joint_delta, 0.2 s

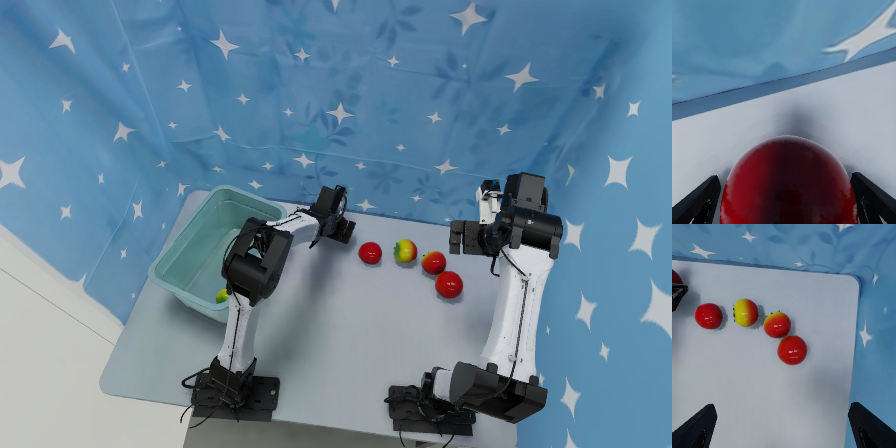R joints -13 76 97 -84 -6 -12, 273 -277 299, 46 1 -89, -1 -100 -1, 95. L joints -23 121 78 -11 -2 -2, 482 28 25, 56 -21 -80, -35 -94 0, 95. Camera -170 13 971, 57 1 -82, 6 -100 3

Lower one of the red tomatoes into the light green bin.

L498505501501495500460
